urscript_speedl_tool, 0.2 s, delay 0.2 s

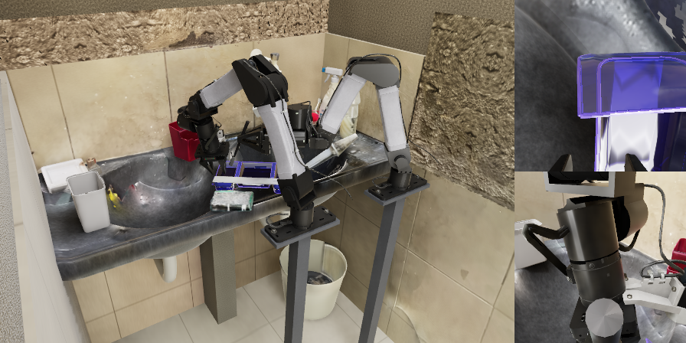R -49 499 1099, -100 5 8, 8 0 100, 8. L -128 623 1124, 17 97 18, 98 -15 -14, 36. Camera 663, 0 49 87, 100 0 0

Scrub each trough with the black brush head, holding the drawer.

speedl(in_tool([0.000, 0.000, 0.000, 0.00, 0.00, 0.00]), a=5) # right
rq_move(255) # right
speedl(in_tool([-0.001, 0.001, 0.001, 0.00, 0.00, 0.00]), a=5) # left
rq_move(160) # left
